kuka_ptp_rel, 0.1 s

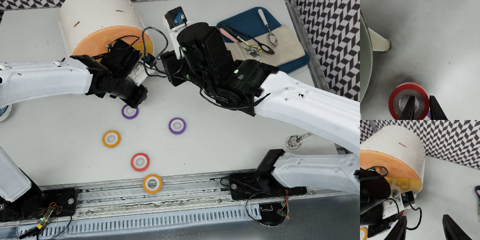R joints 46 64 47 -13 18 9, 289 -81 234, 79 38 -48, 44 -90 1, 51. L joints -43 104 62 -22 0 2, 296 25 41, 30 -30 -91, -71 -71 0, 18. Camera -109 -67 713, 42 -3 -91, -9 -100 -1

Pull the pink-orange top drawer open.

R: GRIP(50.2)
L: PTP_REL {A1 0.65, A2 -3.53, A3 -1.86, A4 -1.00, A5 0.90, A6 1.58}
L: GRIP(14.7)
